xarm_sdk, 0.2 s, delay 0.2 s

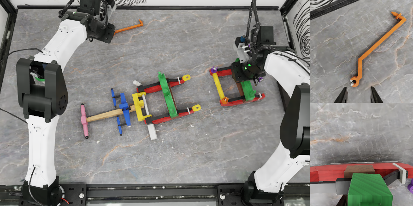R 409 -314 49, 27 4 -96, 20 -98 1, 30. L 586 164 55, 48 -20 -85, -41 -91 -2, 30. Camera -7 5 853, 36 -2 -93, -1 -100 2
right.set_servo_cartesian([408.6, -313.5, 49.2, 179.3, -15.6, 11.5])
right.set_gripper_position(278)
left.set_servo_cartesian([585.9, 164.2, 55.5, -178.9, -31.5, -24.9])
left.set_gripper_position(275)

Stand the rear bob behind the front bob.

right.set_servo_cartesian([404.6, -313.5, 37.9, 179.5, -14.7, 11.5])
right.set_gripper_position(180)
left.set_servo_cartesian([585.9, 164.3, 55.6, -178.8, -31.4, -24.9])
left.set_gripper_position(270)
